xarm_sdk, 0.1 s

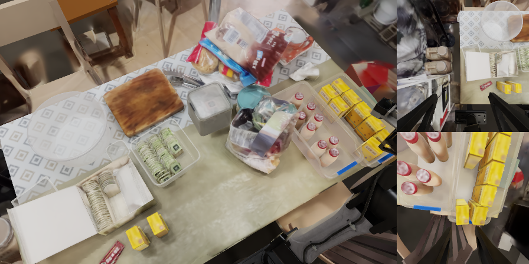R 103 -649 133, 28 -7 -96, 19 -97 13, 42. L 280 291 306, 47 1 -88, 1 -100 -1, 92. Camera 76 -56 828, 38 -21 -90, -48 -88 0
right.set_servo_cartesian([102.9, -649.4, 132.7, 172.4, -15.3, 12.8])
right.set_gripper_position(390)
left.set_servo_cartesian([279.6, 291.3, 306.3, -179.6, -27.8, 0.3])
left.set_gripper_position(850)

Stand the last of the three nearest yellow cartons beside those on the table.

right.set_servo_cartesian([108.1, -651.4, 117.3, 175.0, -19.0, 12.9])
right.set_gripper_position(385)
